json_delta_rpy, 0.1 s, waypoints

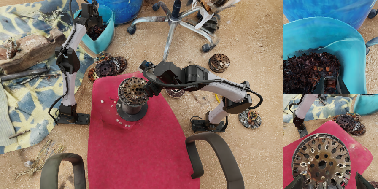R 84 -19 377, 32 68 -65, 89 -45 -2, 75. L 651 319 224, 80 -14 -58, -16 -99 3, 18. Camera -294 -22 1043, 43 2 -90, 5 -100 0

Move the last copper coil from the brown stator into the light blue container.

{"right": {"position": {"x": -41.6, "y": 38.2, "z": -7.8}, "rotation": {"roll": -0.1, "pitch": -0.5, "yaw": 5.0}, "grip": 0.82}, "left": {"position": {"x": 21.3, "y": 13.3, "z": -79.0}, "rotation": {"roll": 2.5, "pitch": 6.1, "yaw": 4.4}, "grip": 0.00}}
